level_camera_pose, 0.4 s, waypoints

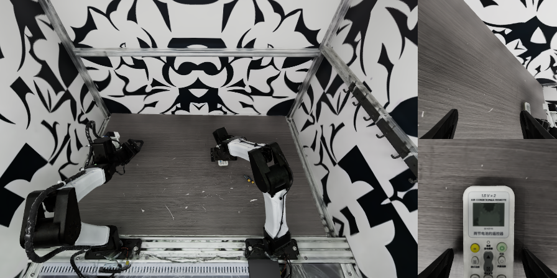R 81 853 562, -4 92 39, 100 1 9, 78. L -325 731 529, 33 50 81, 68 -71 17, 76. Camera 871, 1 78 62, 100 -1 0
R520713390496592539600501509078 L419683382533550581568429517076

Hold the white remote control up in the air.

R520714391496592539600500509071 L419683382533550581568429517075
